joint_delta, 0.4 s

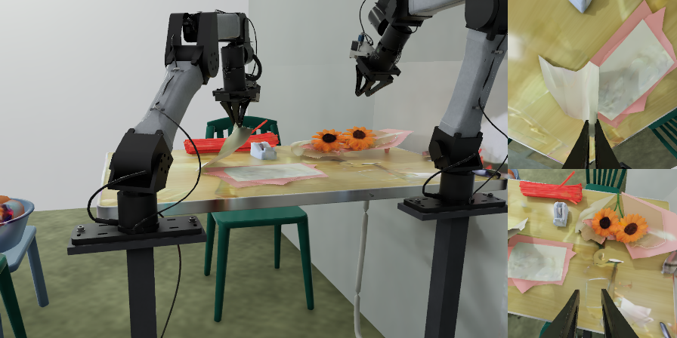R joints 1 74 69 -49 -6 -7, 340 -285 213, 59 11 -80, 18 -98 -1, 31. L joints -33 141 149 -91 3 11, 407 39 131, 7 -10 -99, -70 -72 3, 8. Camera -709 325 262, 94 -28 -22, -28 -96 1

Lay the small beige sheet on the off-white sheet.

R500500500500500500501 L414544565503454265492
